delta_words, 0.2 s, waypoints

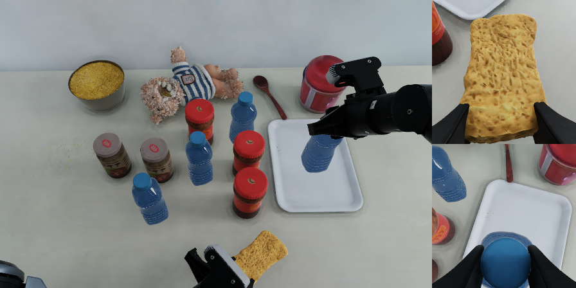R 224 481 367, -15 82 55, 96 0 27, 33. L 50 626 125, 61 58 54, 66 0 -75, 45. Camera 702, 0 84 55, 100 0 0

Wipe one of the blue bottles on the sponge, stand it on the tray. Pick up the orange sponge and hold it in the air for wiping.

R right 37 down 18 away 74 tipaway 2 cw 6 tipleft 1 close 33 L right 0 close 45
